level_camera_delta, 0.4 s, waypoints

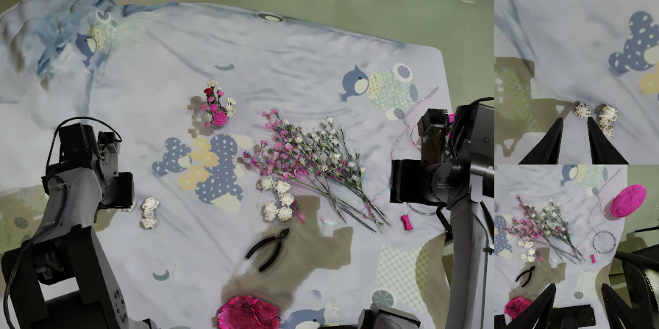R 284 675 288, 2 92 39, 100 2 -8, 67. L -270 833 329, -2 96 27, 100 1 6, 36. Camera 886, 0 90 43, 100 0 0

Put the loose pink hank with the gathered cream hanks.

R538609480509515497479 L436402440506480501501
